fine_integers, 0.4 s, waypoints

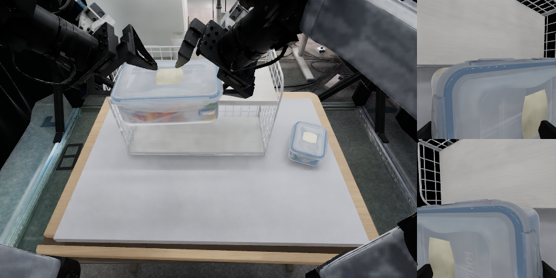R 322 -13 303, 39 55 -74, -3 -79 -61, 94. L 319 115 302, 37 -55 -75, 0 -81 59, 94. Camera -64 -32 569, 66 2 -75, 1 -100 -1
32209,-1298,30298,-24507,2003,-4800,9404,31888,11451,30194,24718,1502,4751,9441

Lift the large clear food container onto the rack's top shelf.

32269,-736,30682,-24256,1743,-4652,9460,32287,11075,30692,24501,1531,4746,9455
